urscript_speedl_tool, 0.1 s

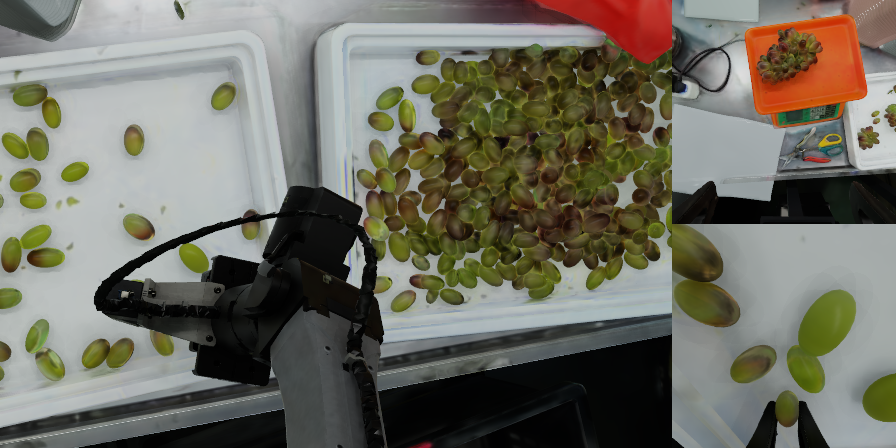R 304 1023 -112, -3 99 -13, 22 14 97, 17. L -300 668 -114, -1 88 47, 100 -2 4, 93. Camera 1054, 39 92 -2, 92 -39 0

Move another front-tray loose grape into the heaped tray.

speedl(in_tool([0.000, 0.000, 0.000, 0.00, 0.00, 0.00]), a=5) # right
rq_move(221) # right
speedl(in_tool([0.000, 0.000, 0.000, 0.00, 0.00, 0.00]), a=5) # left
rq_move(0) # left
